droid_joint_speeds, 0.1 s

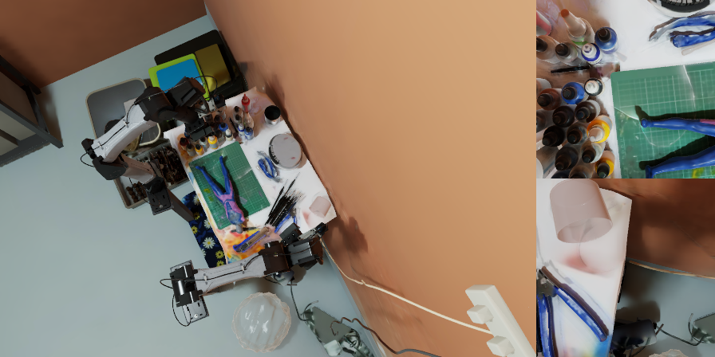R joints -5 99 91 -50 -13 -19, 440 -209 203, 52 18 -83, 31 -95 -1, 92. L joints 12 78 98 -85 5 12, 275 254 309, 45 1 -90, -1 -100 -1, 92. Camera 272 -289 1450, 10 25 -96, 93 -36 0

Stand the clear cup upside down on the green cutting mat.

[0.09, 0.31, -0.10, 0.50, -0.15, -0.11, 0.00, 0.00, 0.00, 0.00, 0.00, 0.00, 0.00, 0.00]
